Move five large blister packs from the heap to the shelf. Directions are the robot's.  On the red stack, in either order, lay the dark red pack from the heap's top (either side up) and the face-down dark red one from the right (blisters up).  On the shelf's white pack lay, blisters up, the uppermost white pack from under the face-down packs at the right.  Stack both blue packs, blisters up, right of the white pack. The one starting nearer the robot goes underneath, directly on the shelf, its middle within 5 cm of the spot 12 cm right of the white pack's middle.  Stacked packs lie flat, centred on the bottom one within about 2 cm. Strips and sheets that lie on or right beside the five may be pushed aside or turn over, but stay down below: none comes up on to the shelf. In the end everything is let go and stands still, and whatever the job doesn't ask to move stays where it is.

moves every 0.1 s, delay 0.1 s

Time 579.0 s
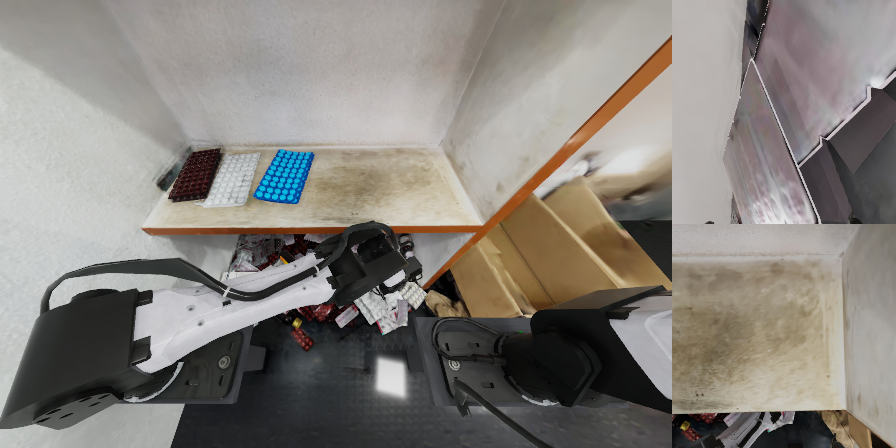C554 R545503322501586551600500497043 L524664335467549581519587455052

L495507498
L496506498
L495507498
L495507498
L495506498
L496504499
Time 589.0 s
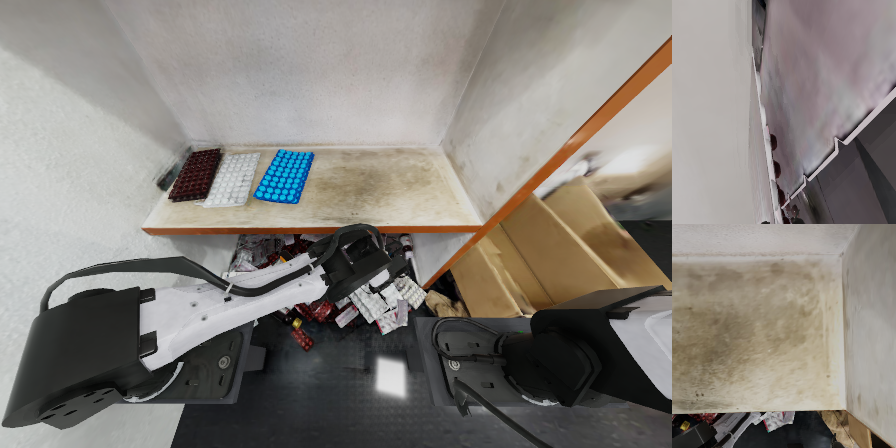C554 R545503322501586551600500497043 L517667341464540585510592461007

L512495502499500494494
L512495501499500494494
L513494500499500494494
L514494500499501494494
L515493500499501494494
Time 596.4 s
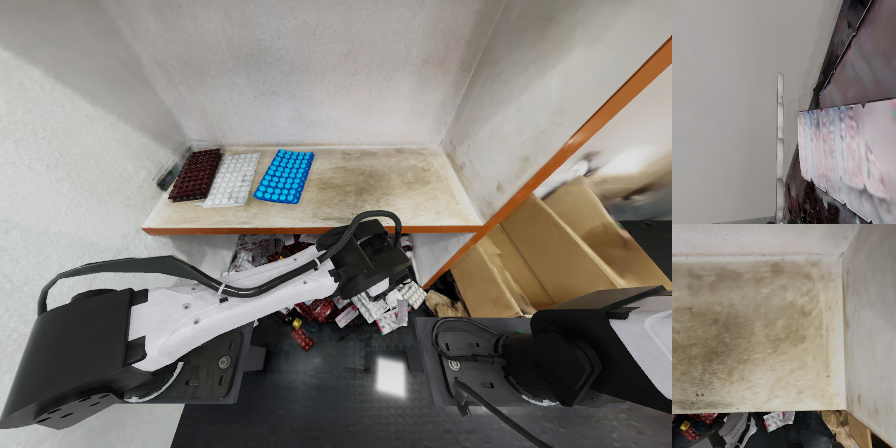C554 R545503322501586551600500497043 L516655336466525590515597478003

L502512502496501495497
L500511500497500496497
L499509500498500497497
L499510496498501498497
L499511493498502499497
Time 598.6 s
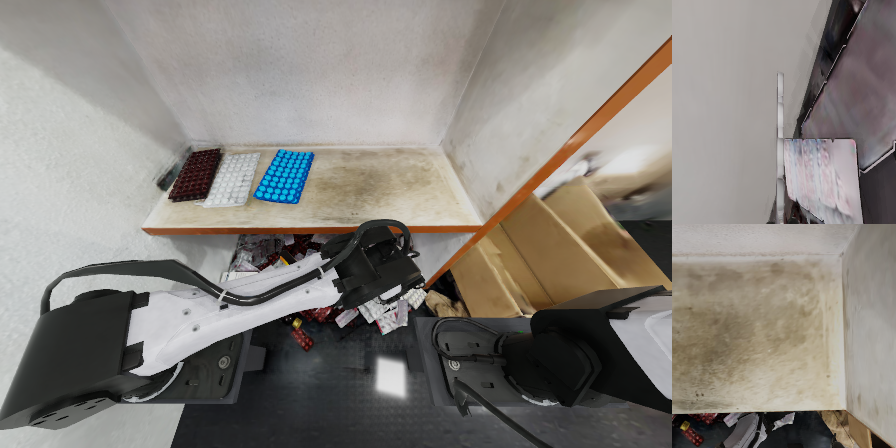C554 R545503322501586551600500497043 L527654334473529592517595475003

L494515490497502502497
L494516490497502502497
L493515490498502502497
L492514492
L492511494
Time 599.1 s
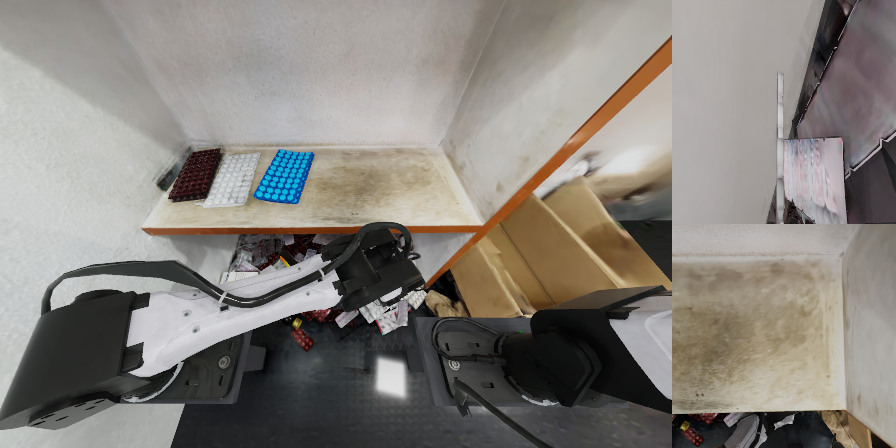C554 R545503322501586551600500497043 L527656332475530592517595474003

L495507497
L498505498
L498505499
L498504499
L499504499
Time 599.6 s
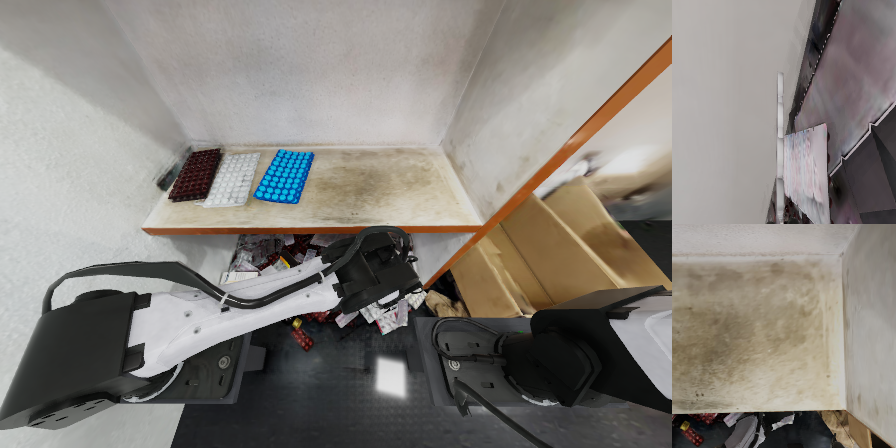C554 R545503322501586551600500497043 L525657332474529592516595474003

L499504499
L499504499
L499503499
L499503499
L499502499
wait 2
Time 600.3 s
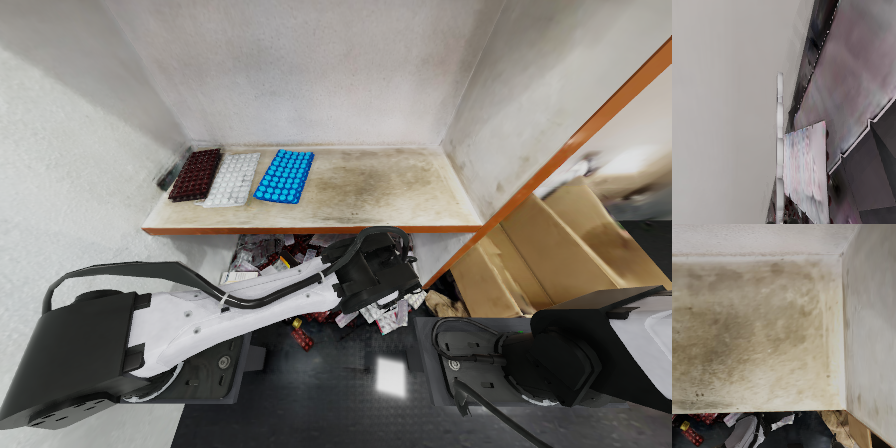C554 R545503322501586551600500497043 L525657332474529592515595474003

L501496500
L501490500
L503484502
L510475505500500496497
L517468510500500492497
L518464514500499491497
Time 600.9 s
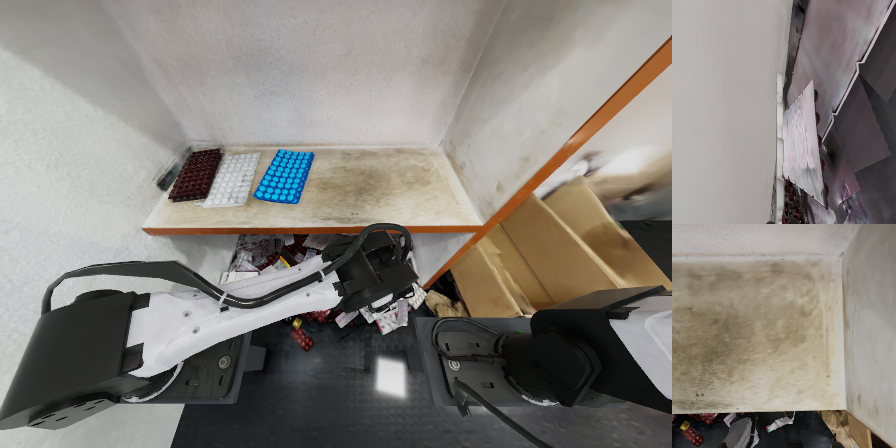C554 R545503322501586551600500497043 L519659329473531591509595470003

L515465516500499490497
L512465517500499490497
L507465519500498491497
L505466520499498493497
L504467520499498493497
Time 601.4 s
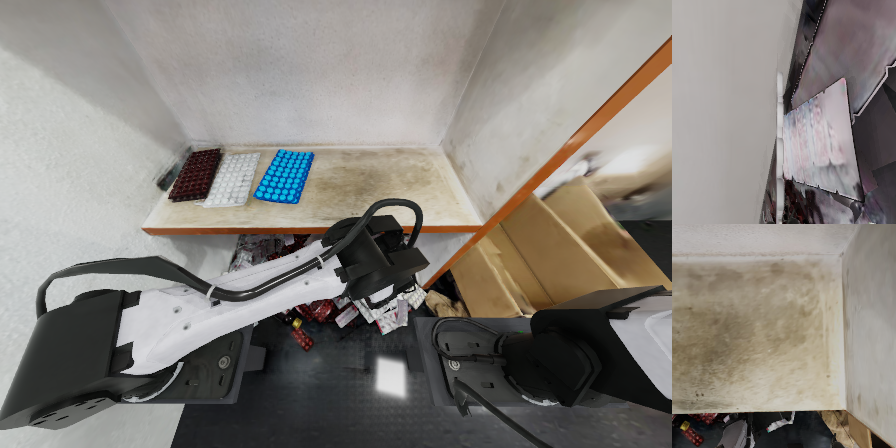C554 R545503322501586551600500497043 L519654329477539589517592464003

L503468519499498493497
L502468518500499493497
L501468518500499494497
L501468517500499495497
L501468517500499495497
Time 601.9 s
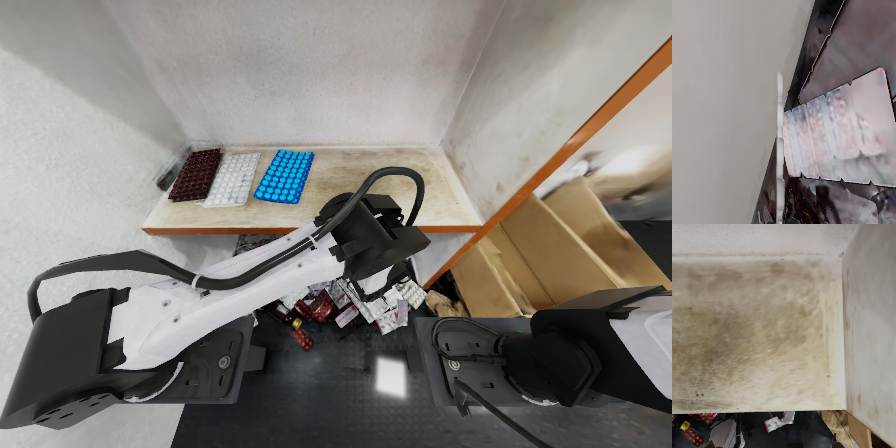C554 R545503322501586551600500497043 L515649331480545587523588459003

L504471516501499495497
L507474515503498496497
L509481515504498497497
L509485514504498498497
L509488515504498498497
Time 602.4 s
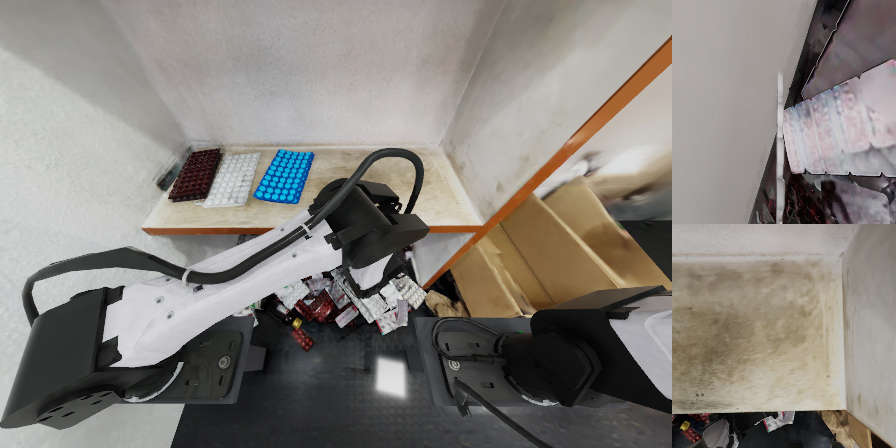C554 R545503322501586551600500497043 L514647332482548586524587456003

L509492515504498497497
L508496514504498498497
L505500512504497499497
L502504510503497499497
L501505509503497499497
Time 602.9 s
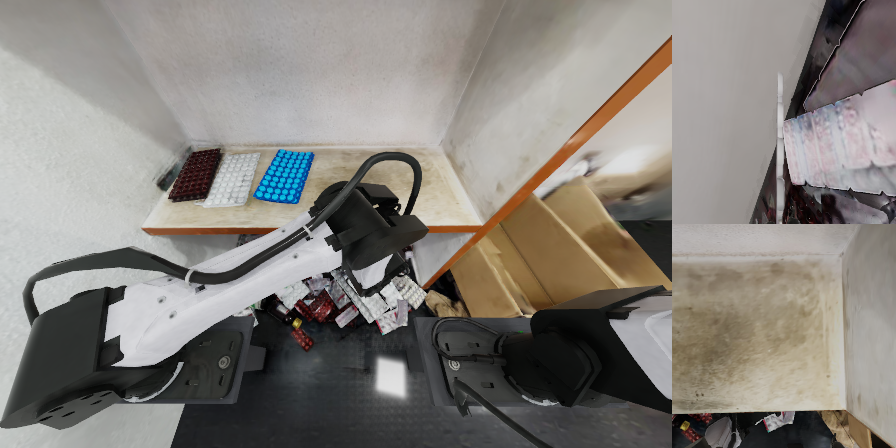C554 R545503322501586551600500497043 L516647334482547587526587458003

L500507507
L500509506
L500507505
L500506504
L503504503
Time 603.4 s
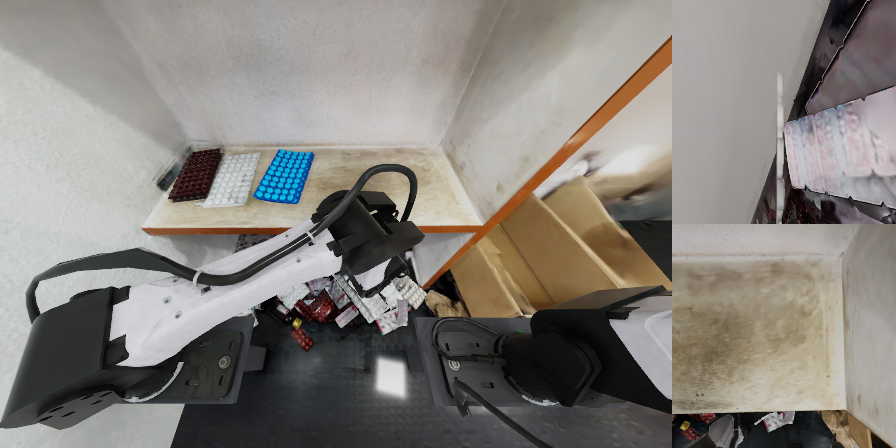C554 R545503322501586551600500497043 L516649335480544588526589462003

L506504501499500498497
L508504499
L509503499
L511503497499500497497
L513503496499501496497
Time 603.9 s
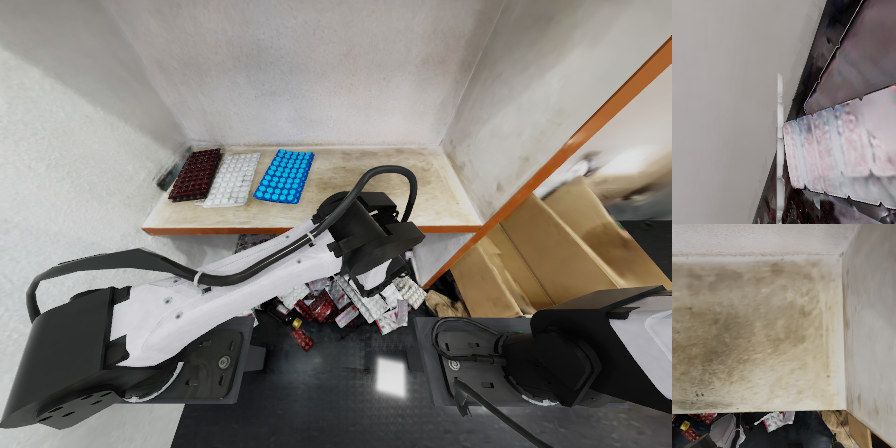C554 R545503322501586551600500497043 L516649334479544587524589461003

L514502496500501496497
L516502496500501495497
L517501497500501495497
L518500497500500495497
L519500497499500494497
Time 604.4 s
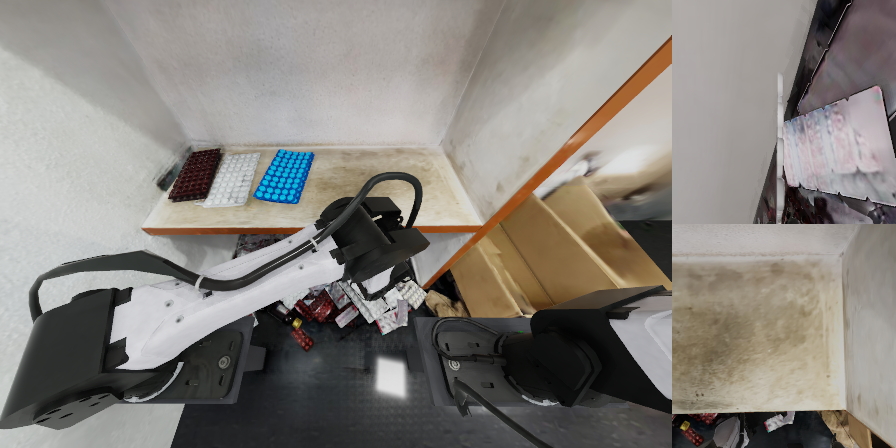C554 R545503322501586551600500497043 L518650332480544588522589461003

L519499497500500494497
L516499499500500493497
L516499499500501494497
L517500498500501494497
L517500498500501494497
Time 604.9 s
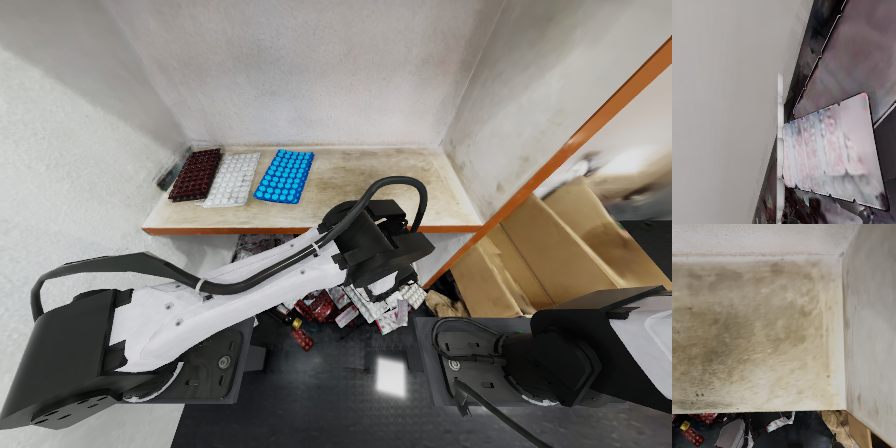C554 R545503322501586551600500497043 L521650331480544588522589460003

L518500497500501494497
L518500498499501494497
L516500499499500494497
L514500500499500494497
L513500500500500494497
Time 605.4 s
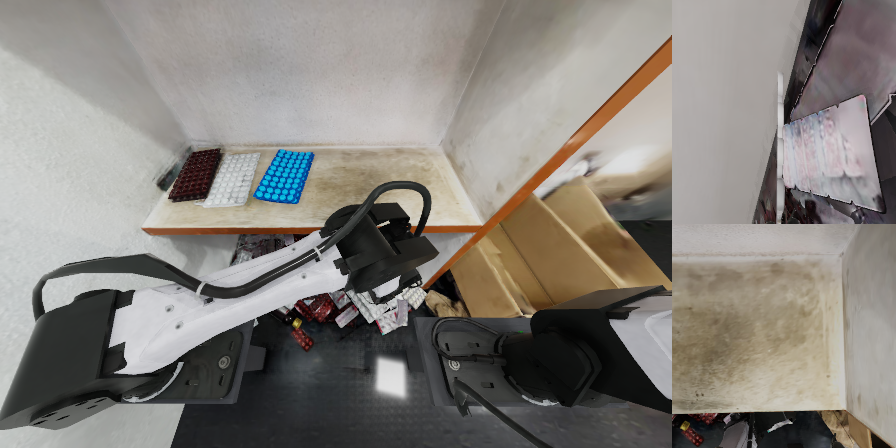C554 R545503322501586551600500497043 L523650330481544588521589460003

L512500500500500494497
L512500500500500494497
L512500500499500494497
L510500500499501495497
L507501500499501496497
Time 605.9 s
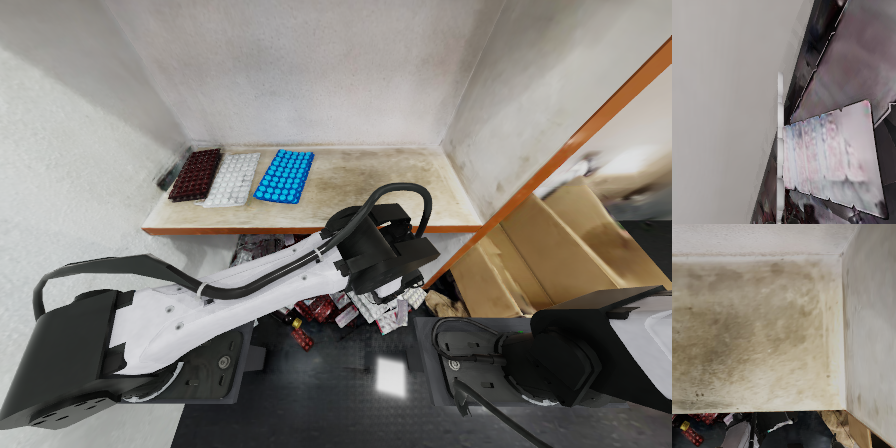C554 R545503322501586551600500497043 L524650330481543588523589461003

L506501500499501497497
L506501500499501497497
L505501500499501497497
L504502500
L502503499
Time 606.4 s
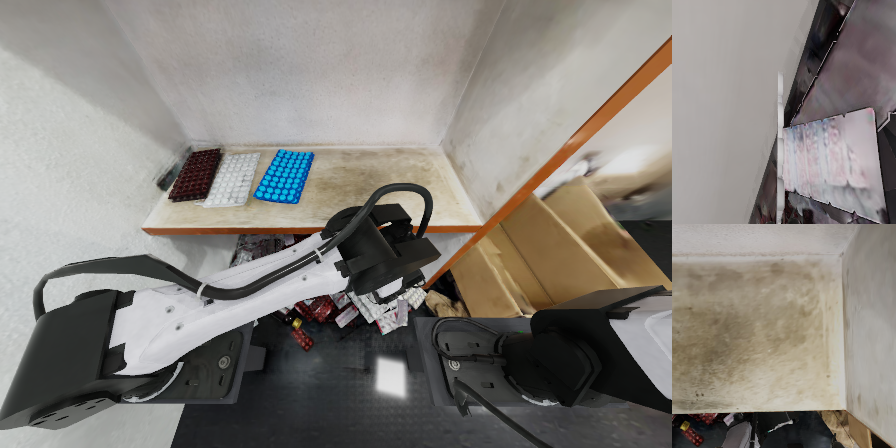C554 R545503322501586551600500497043 L526649330482543589525589462003

L501503499
L501503499
L501503499
L501503499
L501503499
L501503499
L501503499
L501502499
L501502499
L498493500
L495484500499501501497
L485486499502502504497
L478489500506503506497
L470495500508502510497
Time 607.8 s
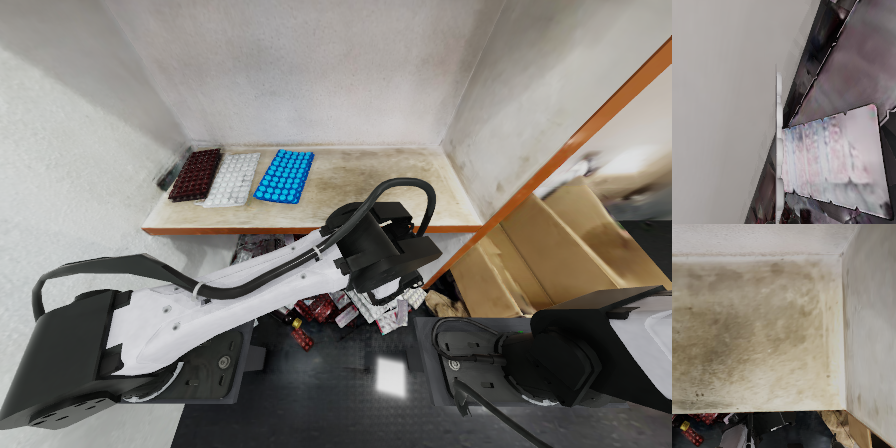C554 R545503322501586551600500497043 L525648329486543589528588462003

L463500499508501515497
L453504497508499519497
L446506495508497521497
L441505495508495521497
L438504496508493521497
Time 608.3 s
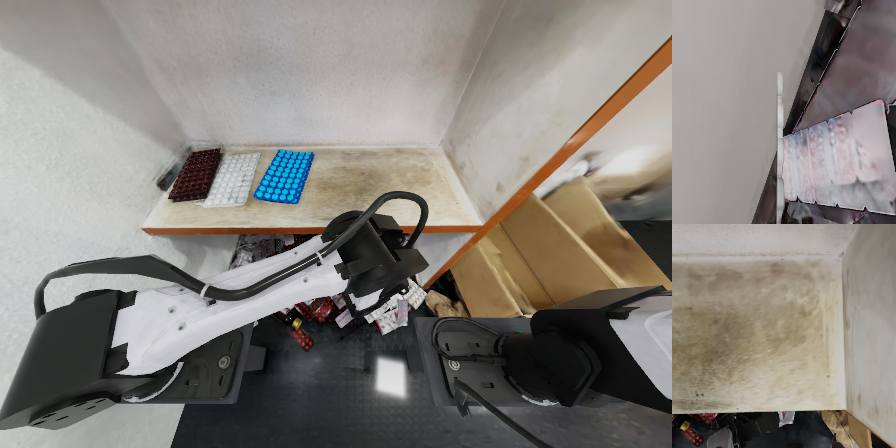C554 R545503322501586551600500497043 L521649327497538593527590465003

L434502496508491520497
L432500497508489520497
L432498498508488519497
L433496498509488519497
L442494500508487518497
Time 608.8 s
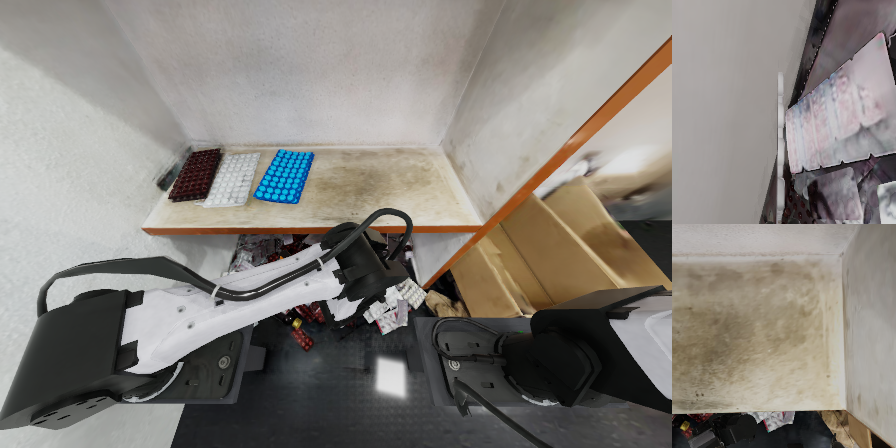C554 R545503322501586551600500497043 L510652324500533594521592467003

L444496499507486519497
L448493500507486517497
L447493500508486516497
L450492501507485516497
L454495502506484517497
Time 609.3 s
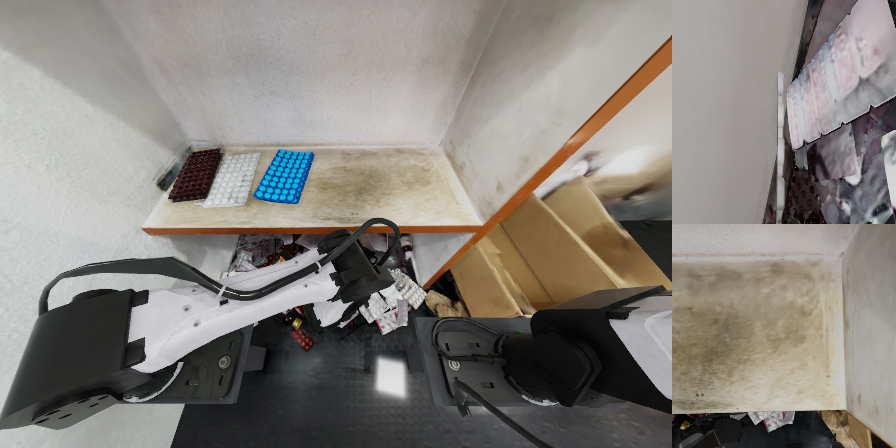C554 R545503322501586551600500497043 L503654322501532595517593468003

L458496503506484515497
L458498503506484515497
L457500502505484515497
L458501502505485514497
L458501502505485513497
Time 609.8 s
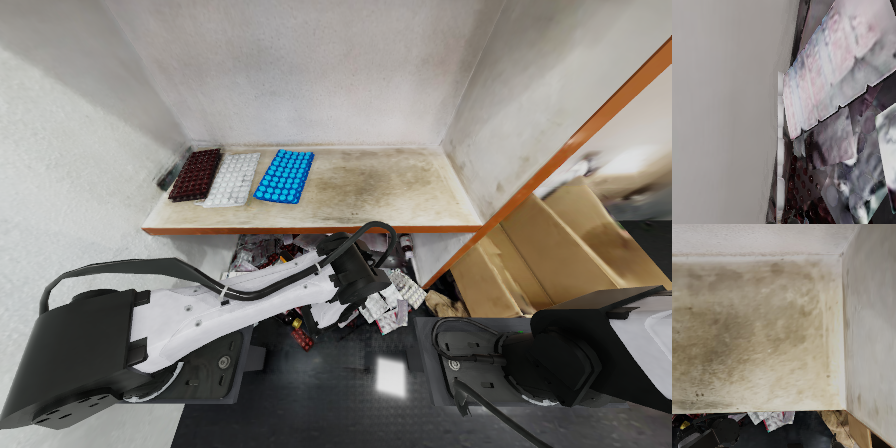C554 R545503322501586551600500497043 L501656322500532595513594469003

L458501502504485513497
L459499502504485513497
L460498502504485511497
L461497502505486511497
L461497502505486511497
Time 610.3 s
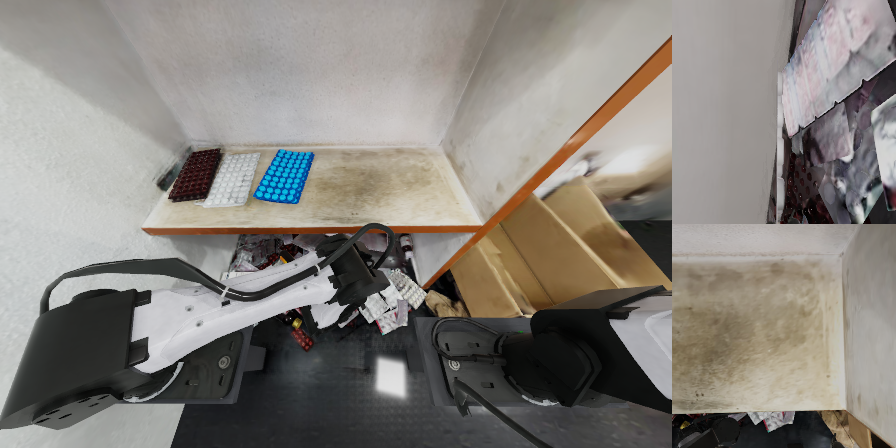C554 R545503322501586551600500497043 L501657322499531595512594469003

L460498502504486512497
L466496502504487510497
L474493500505489507497
L481491500505491505497
L485491500505492504497
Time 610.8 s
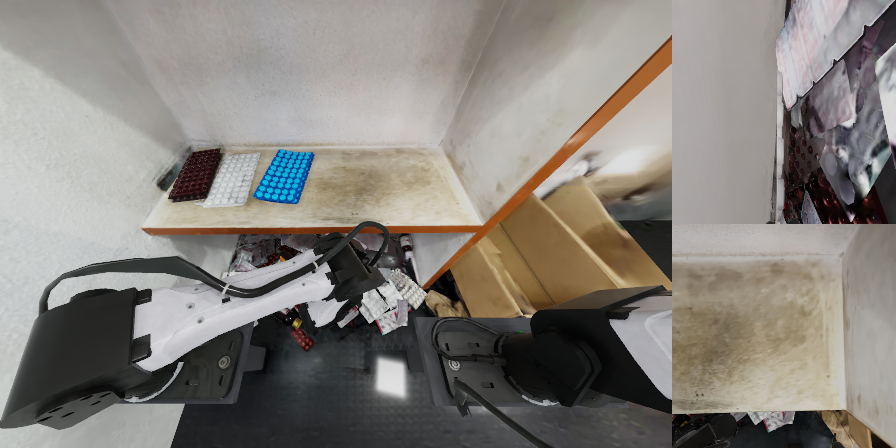C554 R545503322501586551600500497043 L494659322491532594507595469003

L490490501505493503497
L494490502505494502497
L496490502505495501497
L497491502504496502497
L498492502504497502497
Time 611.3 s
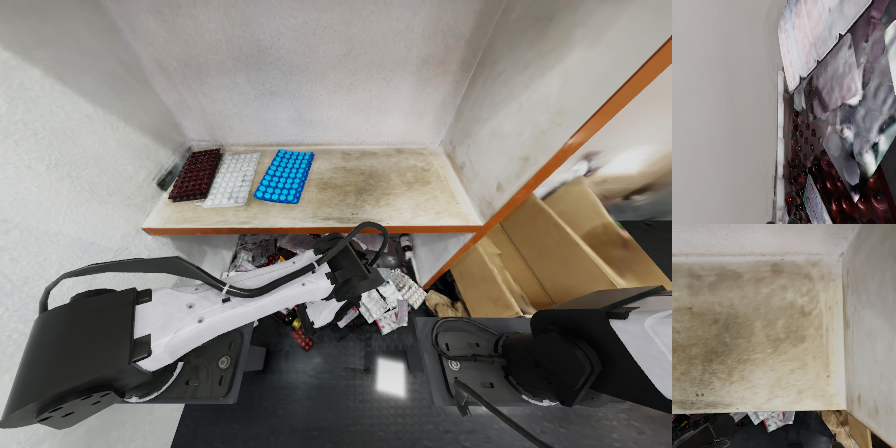C554 R545503322501586551600500497043 L492658322487530594507595470003

L500494502503498502497
L502495502
L503497502
L504498502
L504499501
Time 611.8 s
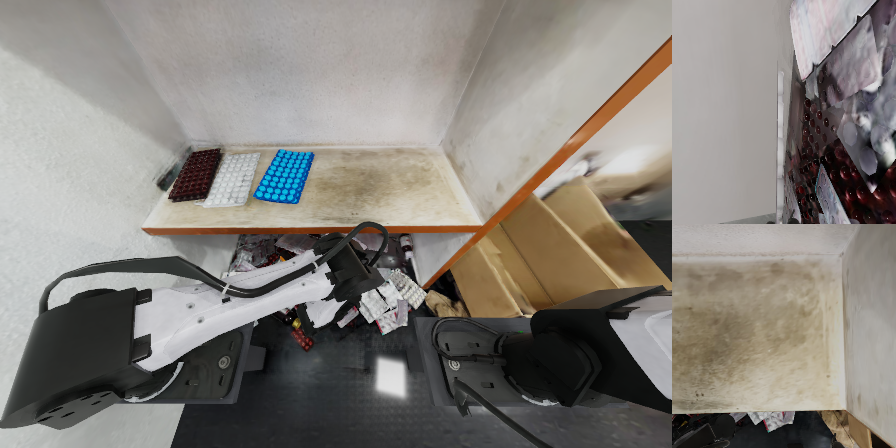C554 R545503322501586551600500497043 L490657322484527595505596473003

L503499501
L503499500
L503499500
L503500500
L502500501
L502500501
L502500501
L502500500
L502500500
L502500501
L502499501
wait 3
L501502500496500499508
L501505500492500499500
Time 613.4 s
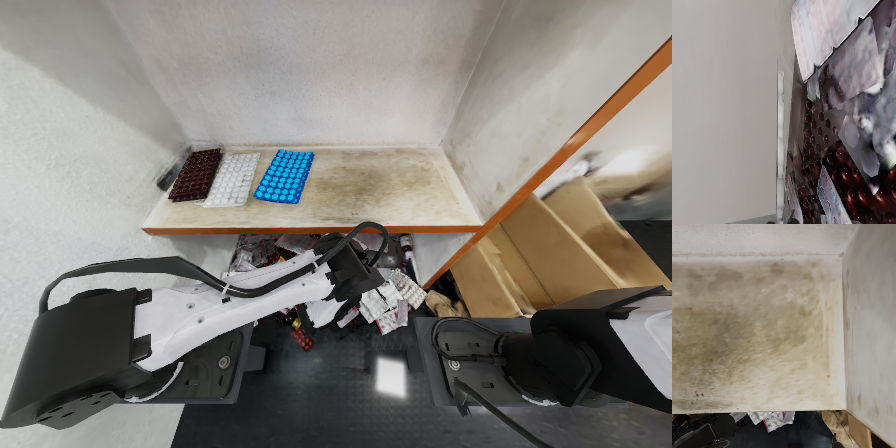C554 R545503322501586551600500497043 L490657322484528595504596473003

L504504501490500497500
L507502502491499494500
L506504502490499493500
L504508500488499493500
L502511499487500493500
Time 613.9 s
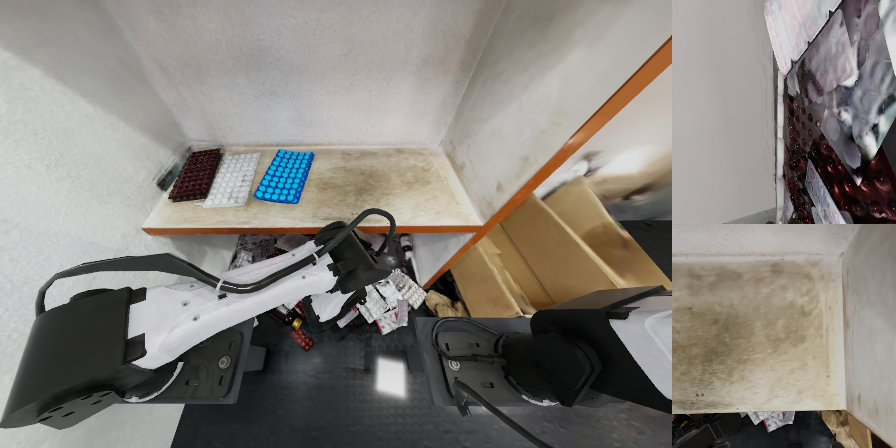C554 R545503322501586551600500497043 L490658322481537591501593463004

L503513498486500492500
L503515497484500492500
L503517496483500492500
L503515496487500491500
L503515495489501491508
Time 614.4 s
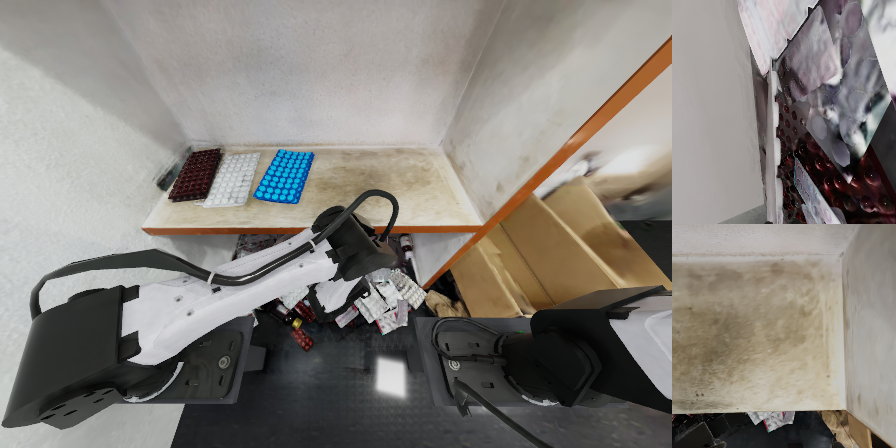C554 R545503322501586551600500497043 L491659323478546586501588453005

L502515493490502492500
L502515493490502493500
L502513494491502494500
L502512494492501494500
L502511495493501494500
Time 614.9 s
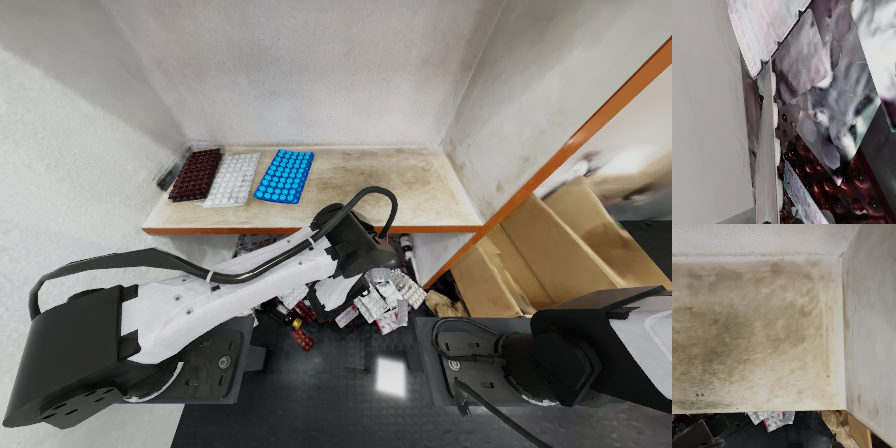C554 R545503322501586551600500497043 L490660322479550584503586450006

L503509496494501495500
L503507496495502496508
L503506497496502497500
L503504498498502498500
L503502499
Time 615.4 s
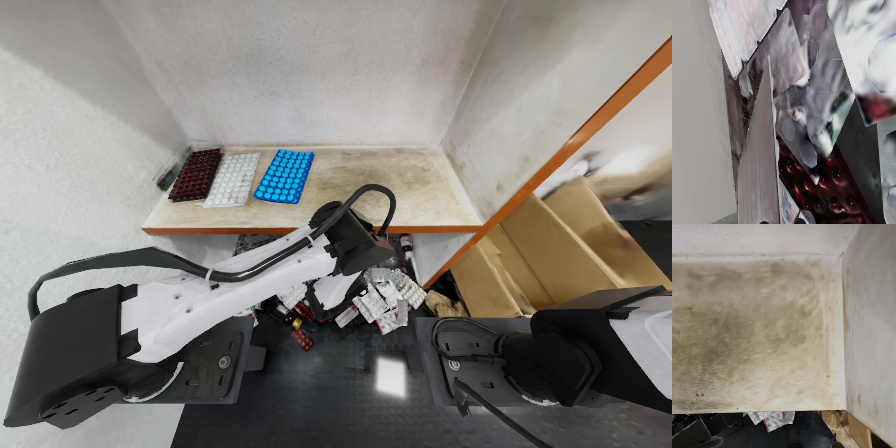C554 R545503322501586551600500497043 L490662322481555582507584446008

L503501499
L502501499
L502501499
hold
hold
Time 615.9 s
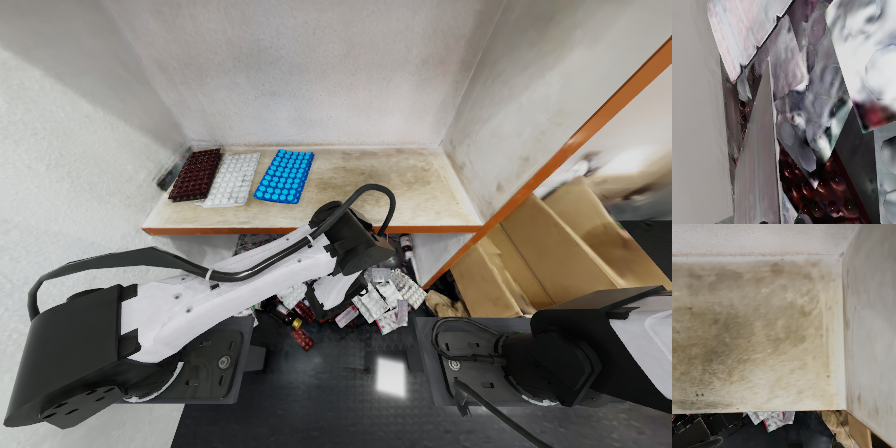C554 R545503322501586551600500497043 L491662322483555582508583445008

hold
L498501499
L498501499
L498501499
L498501499
L497501499
L497501499
L497501499500500501532
L498501499500499501532
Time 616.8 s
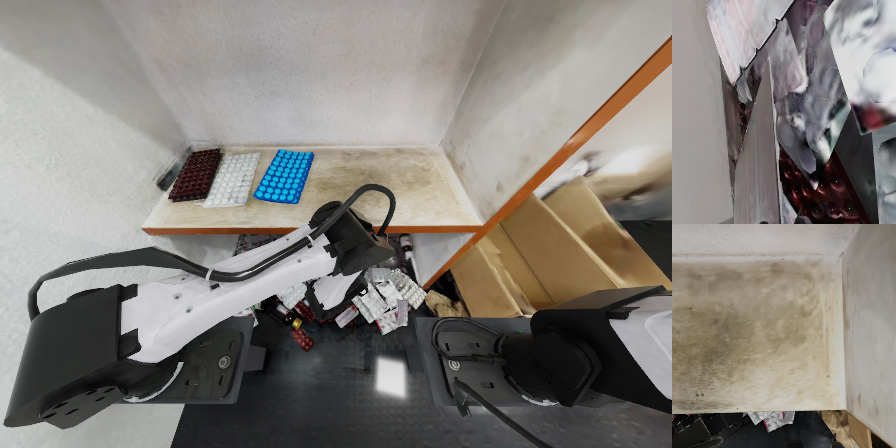C554 R545503322501586551600500497043 L492663321484557581508582444016

L495496502503498503516
L494492504505497503500
L494492504505497504500
L495492505505497504500
L495493504504497503500
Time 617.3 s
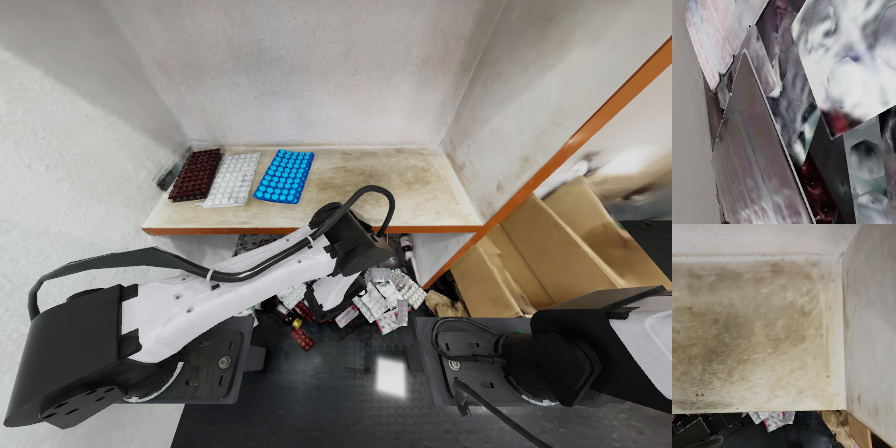C554 R545503322501586551600500497043 L492664320486559580508581442039

L497494503503498502500
L499496502
L501497502
L503498496
L504498490
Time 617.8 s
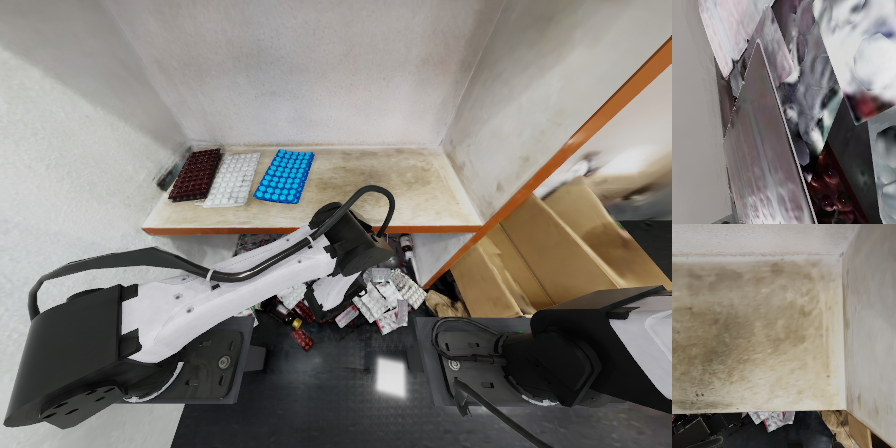C554 R545503322501586551600500497043 L490663321482556581506583444039

L507497486
L509496486501500497500
L508494486501499496500
L509493487501499496500
L510486489501499495500
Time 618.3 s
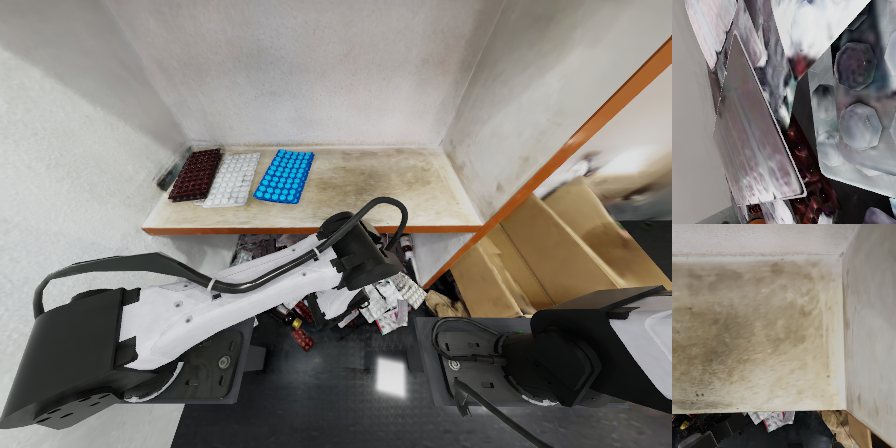C554 R545503322501586551600500497043 L490664314481556581503582443039

L513480493502499494500
L514476495502498494500
L514476495502499494500
L512482497502499494500
L510488500501499495500
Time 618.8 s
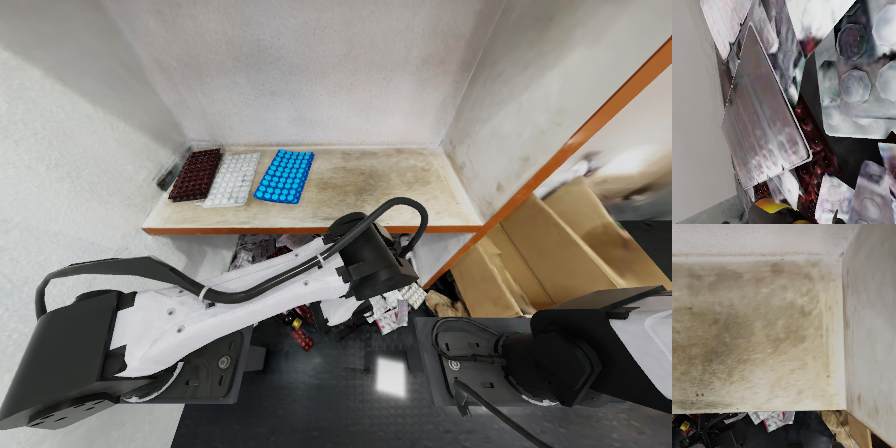C554 R545503322501586551600500497043 L491659310481556581504583444039

L508492501500499496500
L508493501500500497500
L509493502500500497500
L509494502500500497500
L508495502500500497500
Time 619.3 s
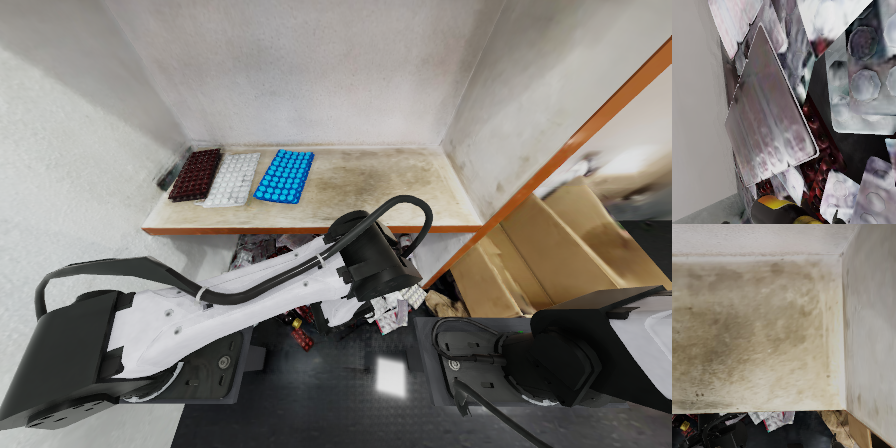C554 R545503322501586551600500497043 L491657310481555581505583445039

L505498500
hold
hold
hold
hold
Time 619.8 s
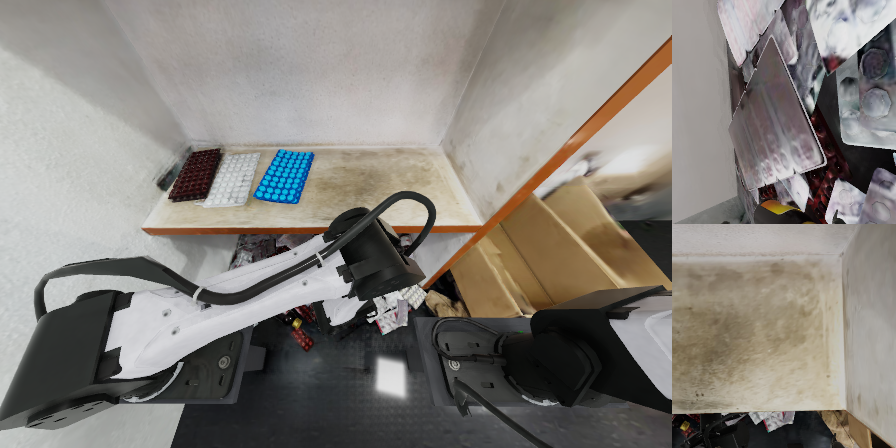C554 R545503322501586551600500497043 L493656311482555581507583445039

L511502502499498500460
L522503504498497499460
L536503509499495496485
L546500512500494492500
L547499514501493491500
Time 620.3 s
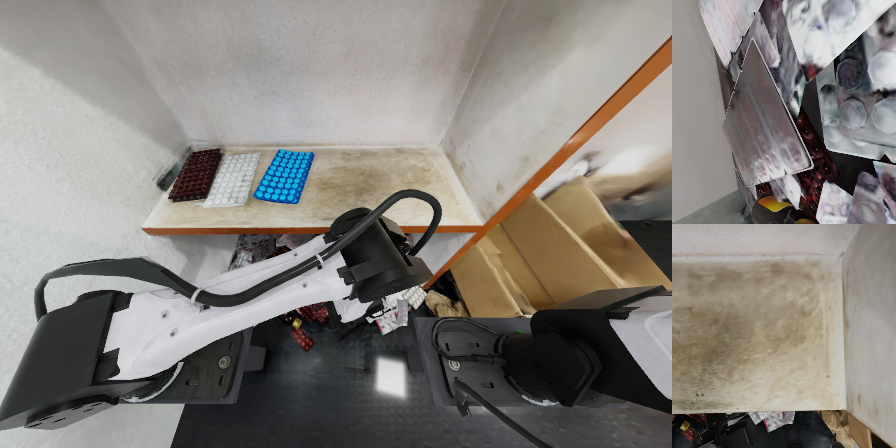C554 R545503322501586551600500497043 L496658311476557578504581442000

L543500515500493492500
L530501511501495493500
L526502511501496493500
L519504510500496496500
L519505511499496497500
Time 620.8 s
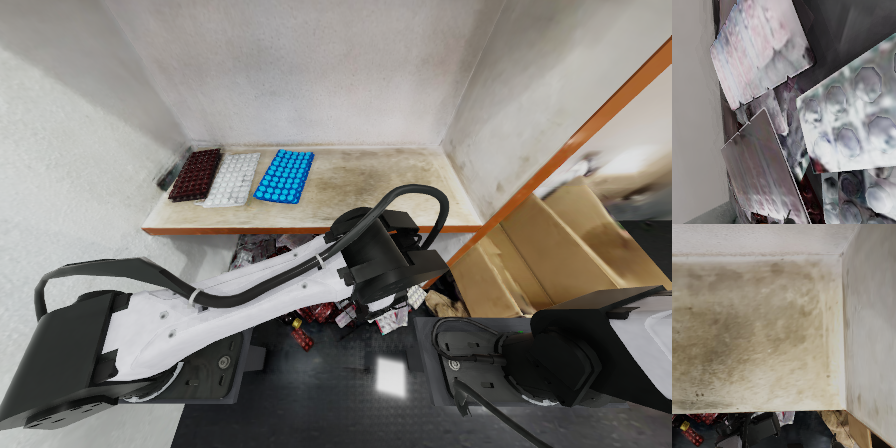C554 R545503322501586551600500497043 L510657315475559577512580442000

L512507509500496497500
L506509507499497498500
L501512506499497500500
L498513506499497501500
L497514507499497501500
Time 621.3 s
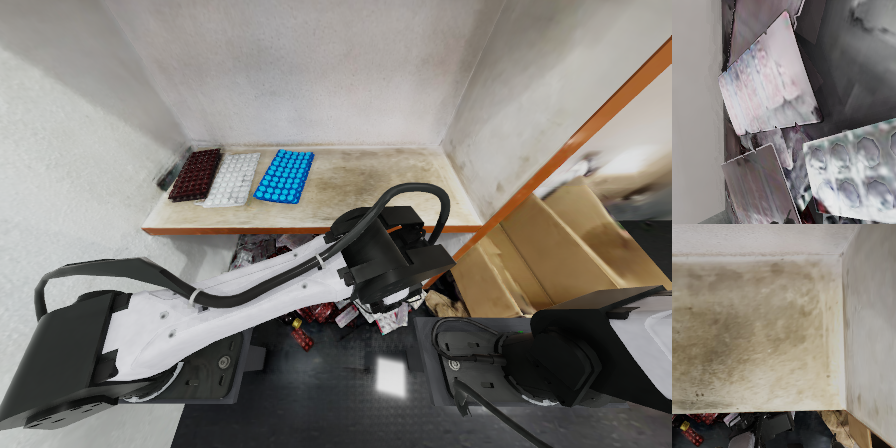C554 R545503322501586551600500497043 L519656318475560576516580442000

L494516507499497502500
L493516507498496502500
L492516506498496501500
L491515505499497501500
L489515503
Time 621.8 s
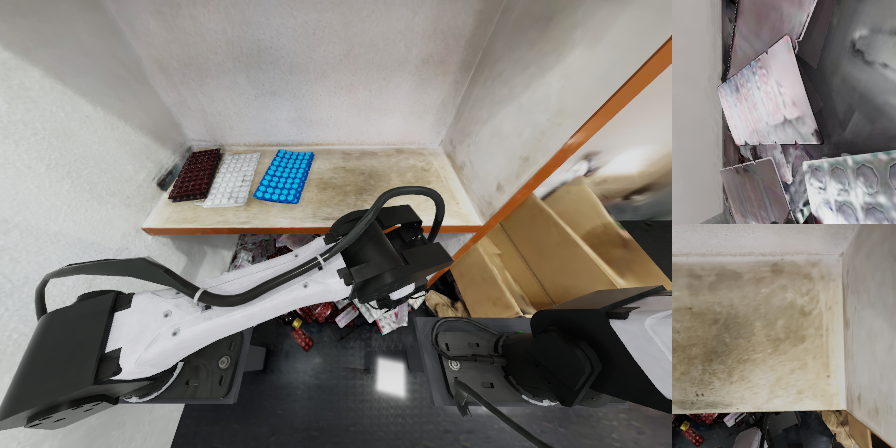C554 R545503322501586551600500497043 L522656320474561575518579442000

L486515502
L486515502499498502500
L486514502
L486514502499498502500
L488512501
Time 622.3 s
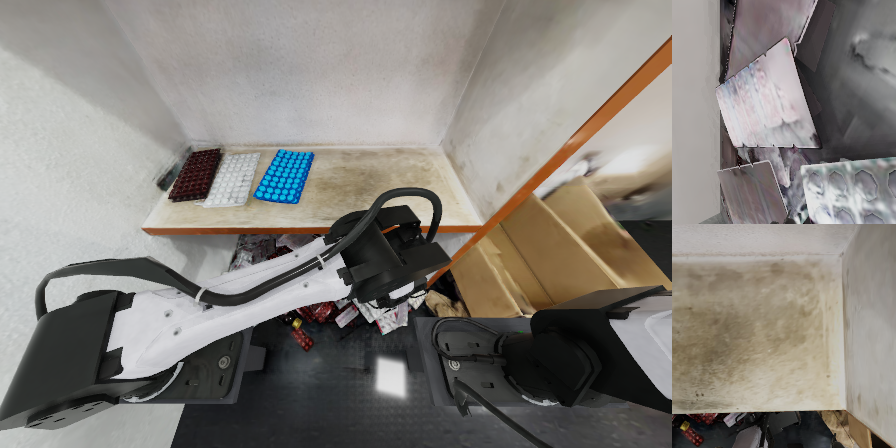C554 R545503322501586551600500497043 L521657320473561574518579441000

L494507500
hold
L503499501
L502499501
hold
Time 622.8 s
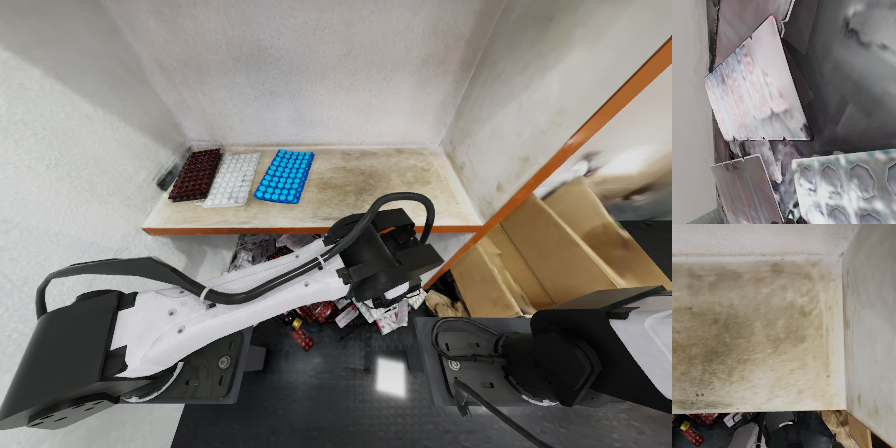C554 R545503322501586551600500497043 L519660320472561574518579441000

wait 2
L496501505499501502500
L491504510499501503500
L486506513498501505500
L482508513497502507500
L480510511496502508500
L480510510495503509500
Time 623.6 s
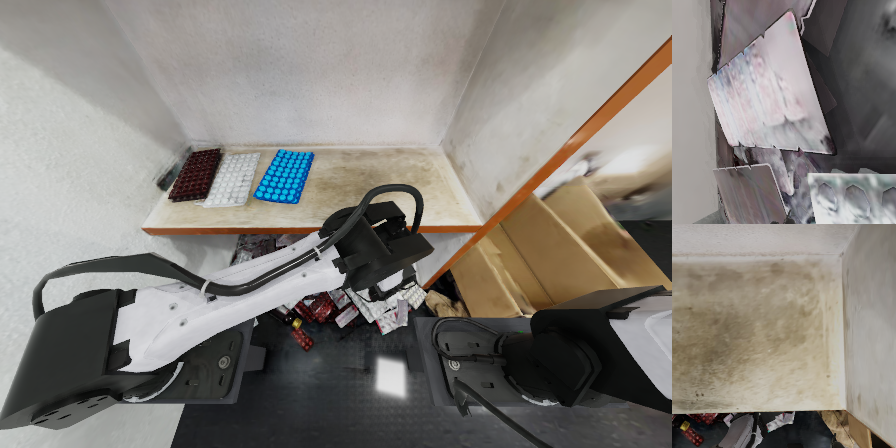C554 R545503322501586551600500497043 L516661325470561573518579441000

L482512509495503508500
L484512508496503507500
L488511505497503506500
L494510503497503504500
L498509503498503503500
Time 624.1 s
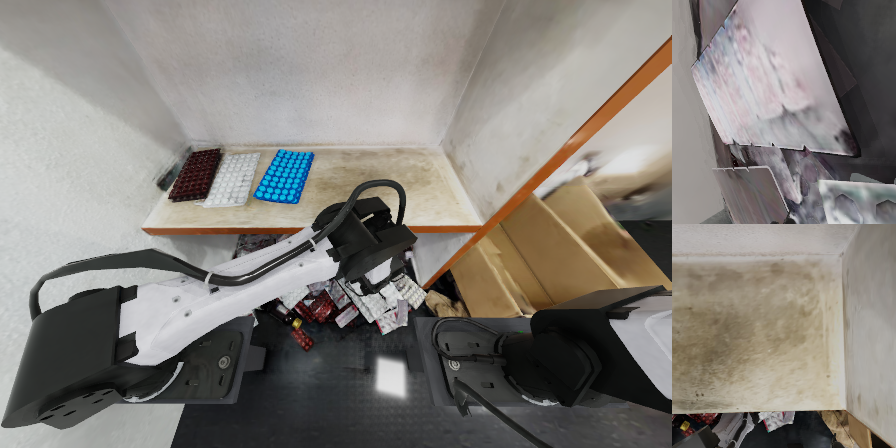C554 R545503322501586551600500497043 L509664329466562571512577438000

L500507502499503502500
L499508501499502502500
L499509501
L499507501
L498507500
